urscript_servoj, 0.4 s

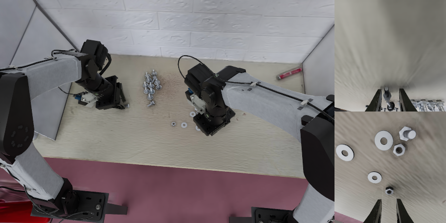R joints 41 111 76 -58 0 0, 253 -85 28, -4 -3 -100, 66 -75 -1, 23. L joints -7 106 64 -43 21 -104, 325 210 14, 3 -36 -93, 99 11 -1, 27. Camera -4 1 703, 41 7 -91, 9 -100 -4
servoj([0.7235, 1.9381, 1.3344, -1.0132, -0.0074, -0.0002]) # right
rq_move(191) # right
servoj([-0.1236, 1.8550, 1.1128, -0.7451, 0.3616, -1.8214]) # left
rq_move(181) # left

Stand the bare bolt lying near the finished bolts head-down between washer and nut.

servoj([0.5678, 1.6128, 1.3069, -1.1364, 0.0315, 0.1476]) # right
rq_move(195) # right
servoj([-0.1290, 1.8543, 1.0997, -0.7384, 0.3528, -1.8270]) # left
rq_move(221) # left
